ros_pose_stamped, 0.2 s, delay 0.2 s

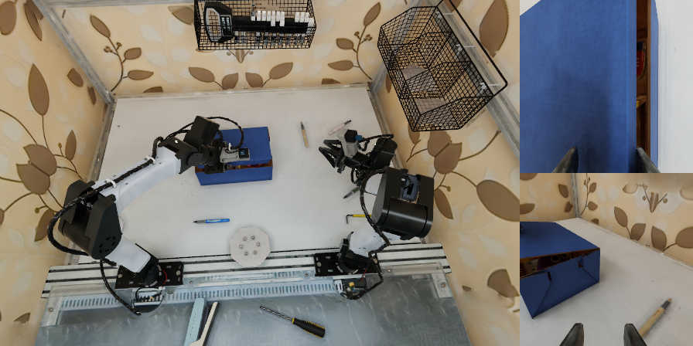R 349 -268 146, 62 78 -10, 78 -62 0, 30. L 328 53 134, 39 -42 -82, -91 -1 -42, 43. Camera -141 -33 889, 48 -2 -88, -6 -100 -1
right_pose: {position: {x: 0.3494, y: -0.2681, z: 0.1457}, orientation: {x: -0.669, y: -0.324, z: -0.603, w: 0.289}}
right_gripper: {position: 0.0303}
left_pose: {position: {x: 0.3284, y: 0.0526, z: 0.1342}, orientation: {x: -0.646, y: 0.702, z: -0.299, w: 0.001}}
left_gripper: {position: 0.0433}

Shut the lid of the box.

right_pose: {position: {x: 0.3493, y: -0.2681, z: 0.1456}, orientation: {x: -0.669, y: -0.324, z: -0.603, w: 0.289}}
right_gripper: {position: 0.0304}
left_pose: {position: {x: 0.3353, y: 0.0466, z: 0.1445}, orientation: {x: -0.637, y: 0.699, z: -0.324, w: 0.002}}
left_gripper: {position: 0.0429}
